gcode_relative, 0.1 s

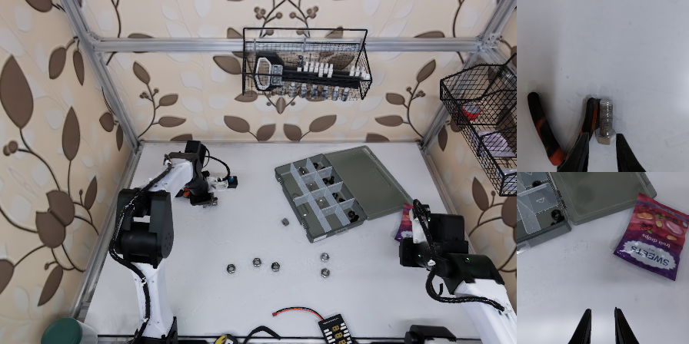R 236 -317 126, 57 -3 -82, -5 -100 0, 20. L 443 245 53, 21 -13 -97, -97 -18 -19, 25. Camera -121 64 881, 63 2 -78, 1 -100 -1

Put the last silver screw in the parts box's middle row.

T1 G91 G1 X0.0 Y0.0 Z0.0 A0.0 B0.0 C0.0 S20.1
T2 G91 G1 X-0.8 Y-0.1 Z-2.5 A0.1 B0.2 C0.2 S25.0
